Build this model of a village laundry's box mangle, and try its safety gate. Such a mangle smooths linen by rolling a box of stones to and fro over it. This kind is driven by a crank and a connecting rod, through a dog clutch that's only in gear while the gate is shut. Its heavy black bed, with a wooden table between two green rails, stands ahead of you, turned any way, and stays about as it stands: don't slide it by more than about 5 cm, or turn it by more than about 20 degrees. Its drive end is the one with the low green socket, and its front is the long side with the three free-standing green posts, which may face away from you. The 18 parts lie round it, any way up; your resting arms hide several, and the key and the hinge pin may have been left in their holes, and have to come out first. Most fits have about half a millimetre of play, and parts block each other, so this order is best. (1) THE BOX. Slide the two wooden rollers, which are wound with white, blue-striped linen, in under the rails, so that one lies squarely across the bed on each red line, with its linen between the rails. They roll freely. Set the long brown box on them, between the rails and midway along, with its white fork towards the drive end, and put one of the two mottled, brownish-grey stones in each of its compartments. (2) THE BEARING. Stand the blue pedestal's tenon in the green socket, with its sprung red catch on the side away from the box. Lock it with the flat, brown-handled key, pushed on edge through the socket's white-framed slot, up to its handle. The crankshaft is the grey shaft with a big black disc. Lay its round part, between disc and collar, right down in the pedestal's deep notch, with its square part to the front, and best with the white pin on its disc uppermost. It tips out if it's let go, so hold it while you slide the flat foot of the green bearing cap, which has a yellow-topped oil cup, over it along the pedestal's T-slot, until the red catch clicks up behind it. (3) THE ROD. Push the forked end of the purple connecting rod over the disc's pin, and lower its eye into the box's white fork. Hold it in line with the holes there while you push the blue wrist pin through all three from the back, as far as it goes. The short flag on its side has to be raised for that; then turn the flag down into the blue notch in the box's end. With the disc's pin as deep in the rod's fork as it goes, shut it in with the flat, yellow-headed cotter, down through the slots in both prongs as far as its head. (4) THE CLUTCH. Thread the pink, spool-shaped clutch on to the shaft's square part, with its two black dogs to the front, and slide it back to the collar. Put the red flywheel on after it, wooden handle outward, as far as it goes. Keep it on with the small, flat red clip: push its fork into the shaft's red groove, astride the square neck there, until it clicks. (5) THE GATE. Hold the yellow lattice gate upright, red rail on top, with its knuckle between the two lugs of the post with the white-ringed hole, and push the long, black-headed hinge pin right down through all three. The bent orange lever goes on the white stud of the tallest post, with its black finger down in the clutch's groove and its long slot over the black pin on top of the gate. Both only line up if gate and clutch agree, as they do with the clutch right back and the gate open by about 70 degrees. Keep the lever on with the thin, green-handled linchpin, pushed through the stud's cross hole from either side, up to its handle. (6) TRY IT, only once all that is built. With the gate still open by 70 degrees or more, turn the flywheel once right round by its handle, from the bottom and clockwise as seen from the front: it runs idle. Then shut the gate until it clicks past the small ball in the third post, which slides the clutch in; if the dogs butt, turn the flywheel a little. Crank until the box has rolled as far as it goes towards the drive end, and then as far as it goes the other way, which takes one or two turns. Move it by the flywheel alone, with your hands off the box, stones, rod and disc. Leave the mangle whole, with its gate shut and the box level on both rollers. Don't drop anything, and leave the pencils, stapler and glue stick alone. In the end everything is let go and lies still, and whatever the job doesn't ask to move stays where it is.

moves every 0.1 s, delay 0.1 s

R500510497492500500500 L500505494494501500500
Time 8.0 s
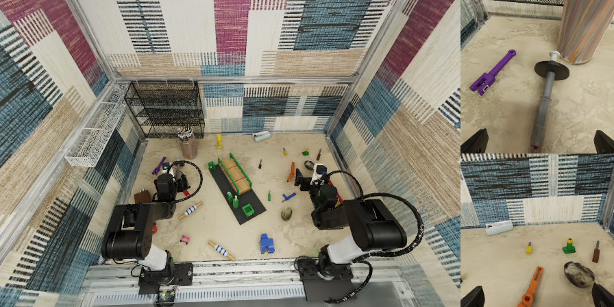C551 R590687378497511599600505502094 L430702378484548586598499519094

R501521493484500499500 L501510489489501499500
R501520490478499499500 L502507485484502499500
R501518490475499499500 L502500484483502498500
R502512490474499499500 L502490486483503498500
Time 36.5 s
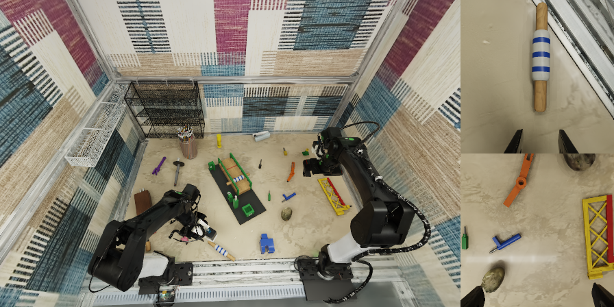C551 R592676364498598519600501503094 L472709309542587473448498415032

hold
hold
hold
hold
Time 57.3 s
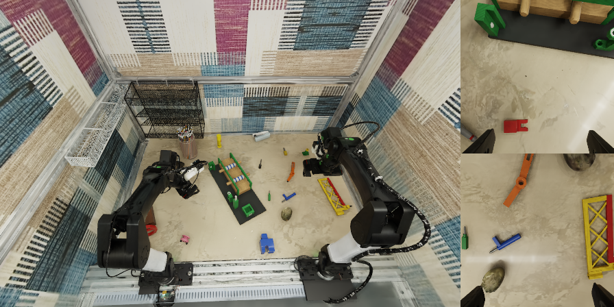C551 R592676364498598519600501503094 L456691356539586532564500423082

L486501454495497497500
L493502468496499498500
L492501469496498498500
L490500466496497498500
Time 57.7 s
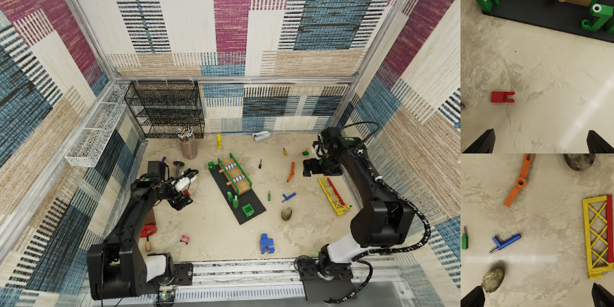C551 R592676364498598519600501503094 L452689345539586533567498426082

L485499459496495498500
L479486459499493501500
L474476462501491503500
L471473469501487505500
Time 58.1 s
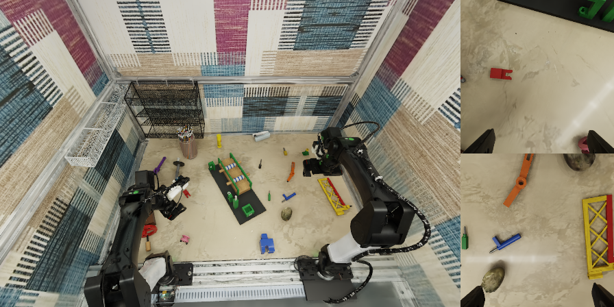C551 R592676364498598519600501503094 L444685334534585539574501433082

L470471476501484506500
L473479482499481506500
L474488484496478506500
L477502483493476504500
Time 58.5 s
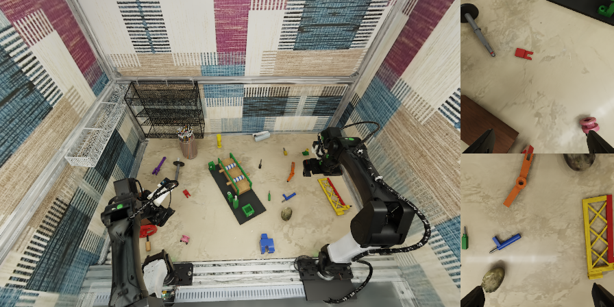C551 R592676364498598519600501503094 L436677328522585548585508447082

L478509483491473503500
L480515483491472502500
L481522481490472501500
L481525482490471501500
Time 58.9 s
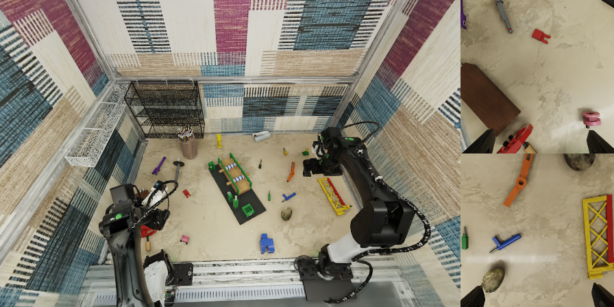C551 R592676364498598519600501503094 L431678322508587548594509468082

L480524484491471501500
L478522490494471501500
L476519496498471502500
L471517509502471502500
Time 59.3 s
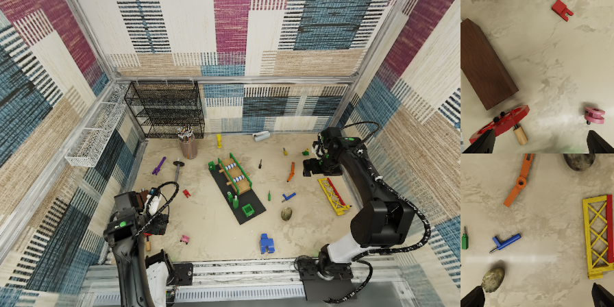C551 R592676364498598519600501503094 L428686318498591542599506491082

L466516519506472502500
L462514530509474502500
L460514537510478502500
L463510539510482502500
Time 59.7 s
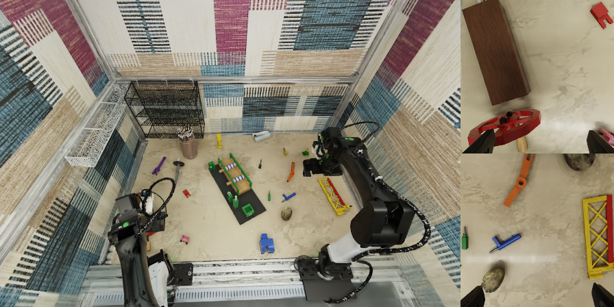C551 R592676364498598519600501503094 L421692322489589544599505515082

L462511539510484501500
L462512538511485501500
L465513533510487501500
L470514528509489500500
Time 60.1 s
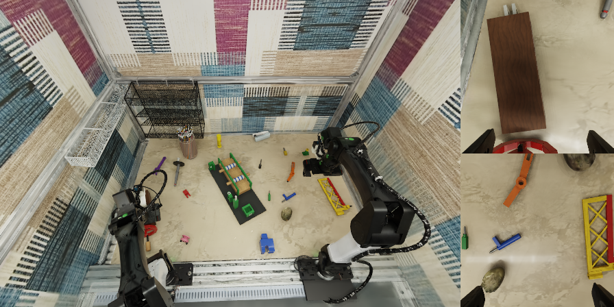C551 R592676364498598519600501503094 L412697330484588546596503528082

L474513524508491500500
L477510520507492501500
L481510517506493500500
L485507513504494501500
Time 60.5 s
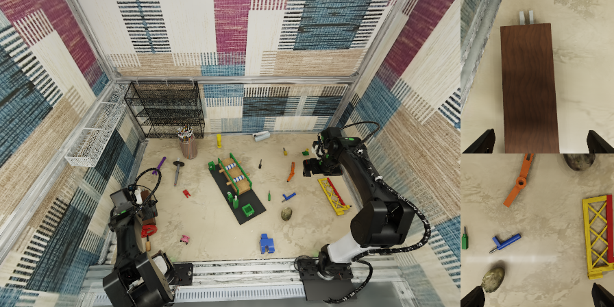C551 R592676364498598519600501503094 L406703335482586548593499536082

L488507509503495500500
L491508505501496500500
L492510502500496499500
L494512501499496498500
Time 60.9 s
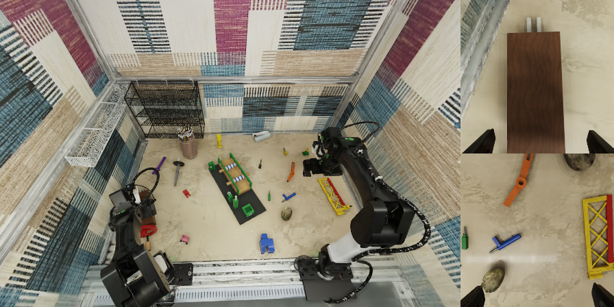C551 R592676364498598519600501503094 L404705337481585549592498538082

L494512500498496498500
L494512500498496498500
L494510500499496499500
L495507501500497500500
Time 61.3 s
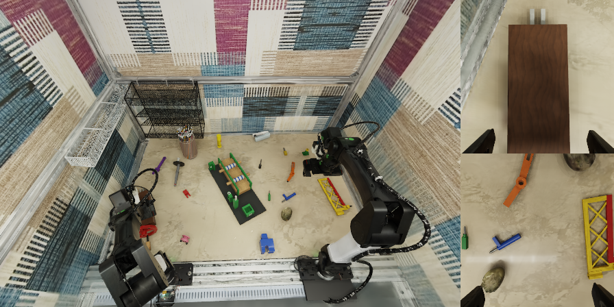C551 R592676364498598519600501503094 L403707336482587547592497540082

L496505502
L496503503
L496503502
L496504502
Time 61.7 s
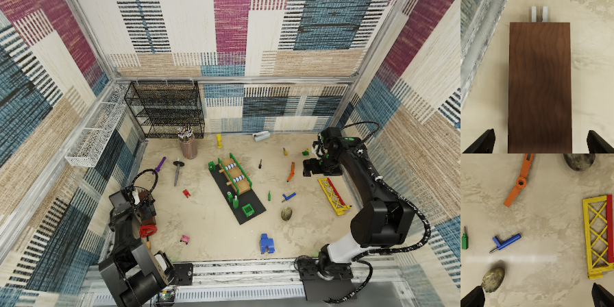C551 R592676364498598519600501503094 L403707336482586547591497540082

L497503501
L497503501
L498501500
hold
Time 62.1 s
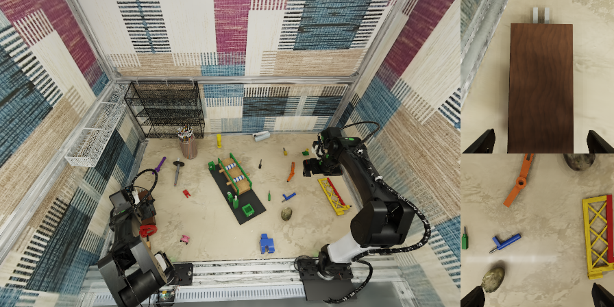C551 R592676364498598519600501503094 L402708337482586547591497541082

hold
hold
hold
hold
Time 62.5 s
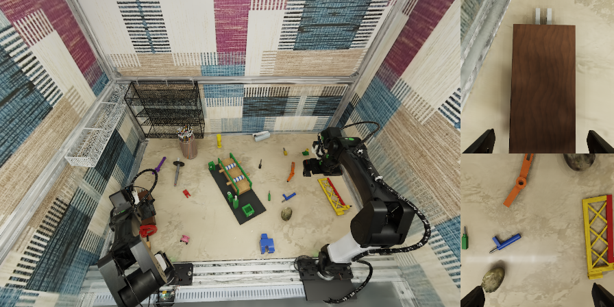C551 R592676364498598519600501503094 L402708337481586547591497542082

hold
L497505507501500501500
L494509514503500502500
L494516516503501502500
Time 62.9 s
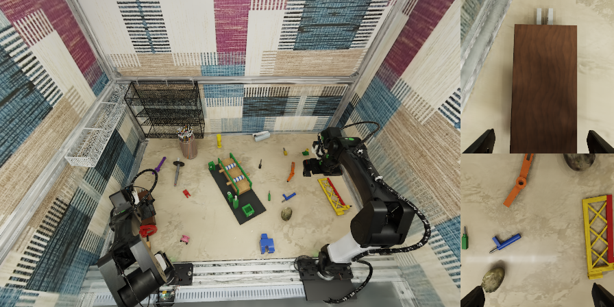C551 R592676364498598519600501503094 L401710337480586546590498543082

L495516515503501502500
L496509513503501502500
L496506513503501502500
L496505512503500502500
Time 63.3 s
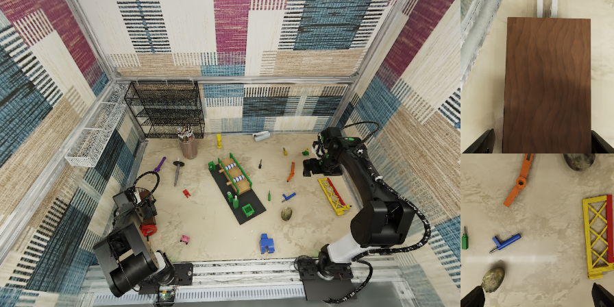C551 R592676364498598519600501503094 L400715340480586547591498542082

L498507510
L499505507
L500504506501501500500
L500505505500501500500
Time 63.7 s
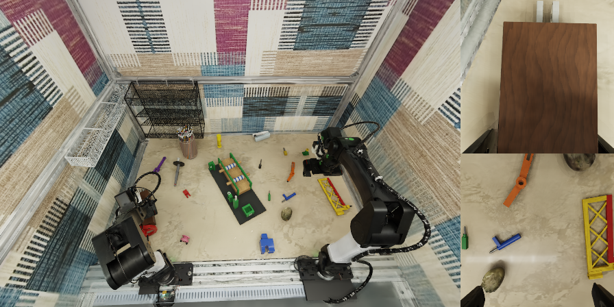C551 R592676364498598519600501503094 L400718341480586547590498543082

L501507503499501499500
L502508503
L502504503
L502502503
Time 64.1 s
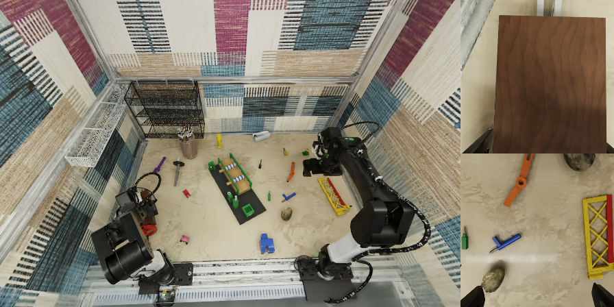C551 R592676364498598519600501503094 L400720341481587546590498543082

L501500503
L501500503
L501500503
L502500502
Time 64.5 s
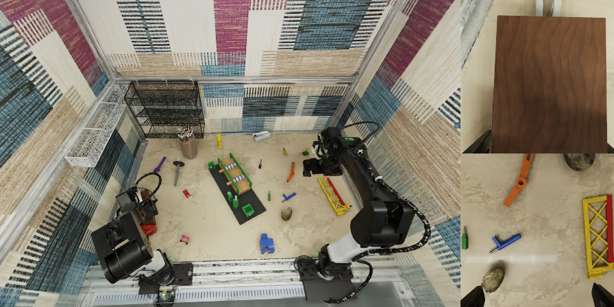C551 R592676364498598519600501503094 L400720342480586546591498542082

L501500502
hold
hold
hold
L500499501500500500460
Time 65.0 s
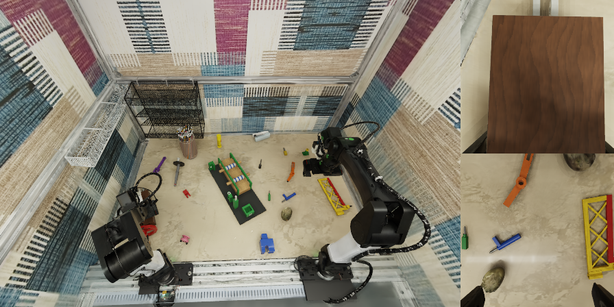C551 R592676364498598519600501503094 L400720342481586546591498542082

L500499501500500500460
L500499501500500500460
L501500501500501499460
L501500501500501499460
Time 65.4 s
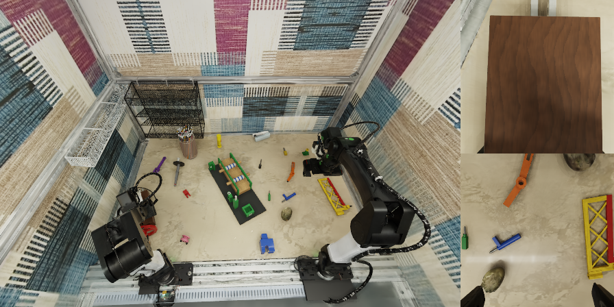C551 R592676364498598519600501503094 L400720342480586546591498542064

L503495498498501498490
L505491495497501497490
L505485495497501497490
L504480496
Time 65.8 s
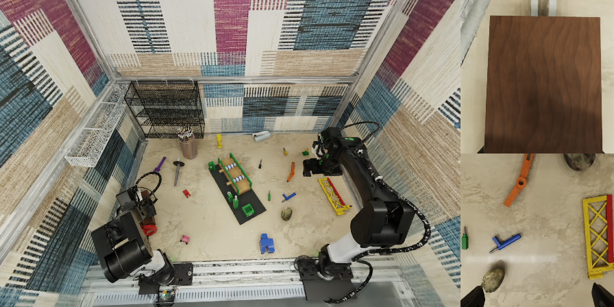C551 R592676364498598519600501503094 L401719341482588544591497542064

L500473501501500500490
L495467507505500503490
L494472509506500504490
L494479508505500503490
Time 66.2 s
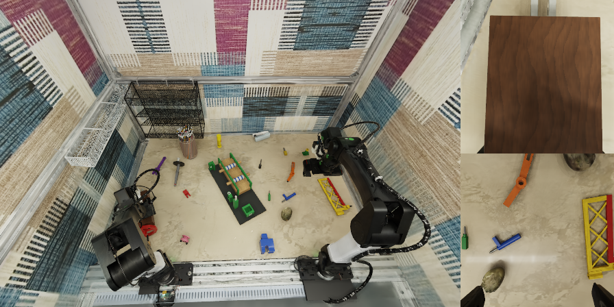C551 R592676364498598519600501503094 L401714341483588543591497542064

L496486506504500502490
L496488506503500502490
L495488507504500502490
L494487507504500503490
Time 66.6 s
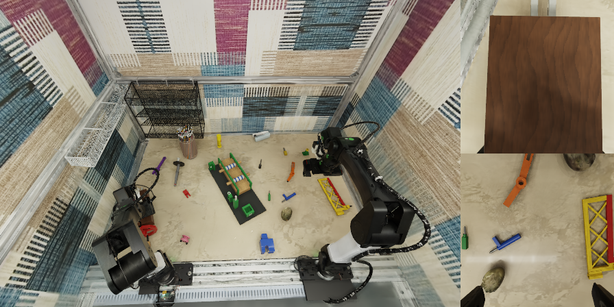C551 R592676364498598519600501503094 L401714340483589543591497542064

L495488507504500503490
L496490506504500502490
L498494503
L499498502
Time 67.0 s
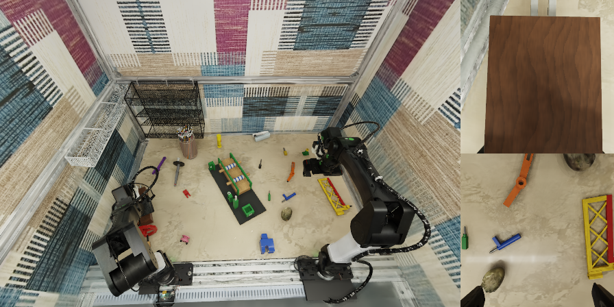C551 R592676364498598519600501503094 L400711342481587545591497542064

hold
hold
hold
R490493508505494502482
R480486516511489505482
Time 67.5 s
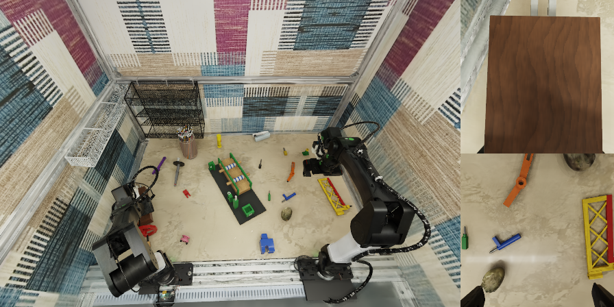C551 R592676364498598519600501503087 L400711342481587546591497542064

R472480522517484506490
R465474525521481507500
R463472523523480507500 L510497506503499496490
R463474521523480507500 L520494513506499491490
